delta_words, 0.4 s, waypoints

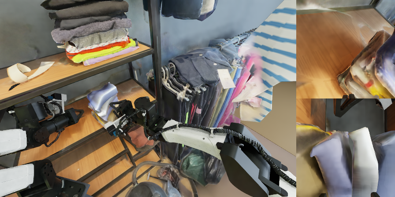R -199 377 371, -88 1 47, -1 -100 0, 46. L -369 394 378, 23 45 86, 93 -37 -6, 2. Camera 477, -7 67 74, 99 11 0

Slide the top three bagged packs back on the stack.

R down 5 tipright 1 close 1 L right 3 up 15 away 6 tipaway 4 cw 2 tipleft 1 close 1
